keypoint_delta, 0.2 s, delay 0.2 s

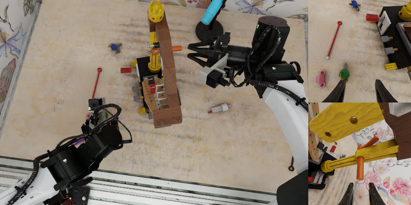R 100 517 277, -94 22 27, -7 -89 46, 24. L -148 664 123, 9 69 72, 99 -10 -2, 46. Camera 764, -1 97 25, 100 1 0

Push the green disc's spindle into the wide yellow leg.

R500500500500496502500504498 L494517482473504510463495494
